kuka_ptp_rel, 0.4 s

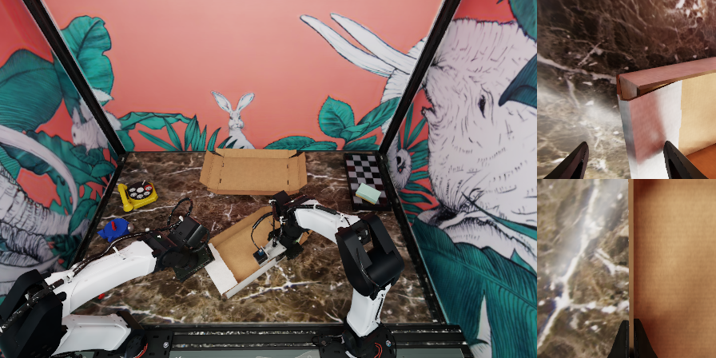R joints 32 103 66 -54 -19 -94, 234 -95 39, -18 28 -94, 81 59 2, 3. L joints -38 75 42 -40 -1 -69, 208 140 55, 24 -19 -95, 47 -84 28, 70. Camera -126 -58 870, 64 -1 -77, -1 -100 0

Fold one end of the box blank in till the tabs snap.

R: PTP_REL {A1 0.00, A2 0.00, A3 0.00, A4 0.05, A5 -0.02, A6 0.06}
R: GRIP(0.0)
L: PTP_REL {A1 -0.36, A2 0.01, A3 0.02, A4 -0.03, A5 -0.39, A6 -0.87}
L: GRIP(69.8)
